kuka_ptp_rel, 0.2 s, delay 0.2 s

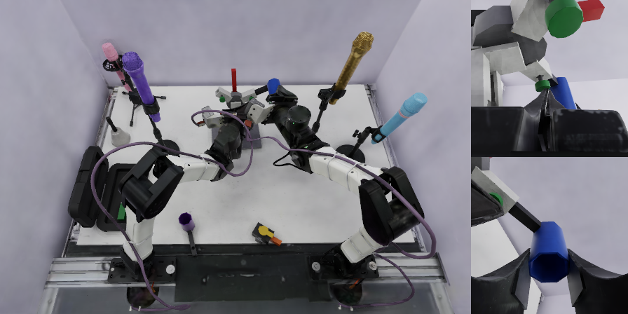R joints 28 92 56 33 6 -66, 464 -111 284, 92 38 -3, 17 -36 92, 41. L joints -43 114 65 56 -34 -87, 458 -36 254, 98 -16 9, -9 3 100, 0. Camera -157 12 948, 51 1 -86, -1 -100 -1

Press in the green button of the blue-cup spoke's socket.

R: GRIP(0.0)
L: PTP_REL {A1 0.26, A2 0.77, A3 0.80, A4 0.20, A5 -0.16, A6 0.44}
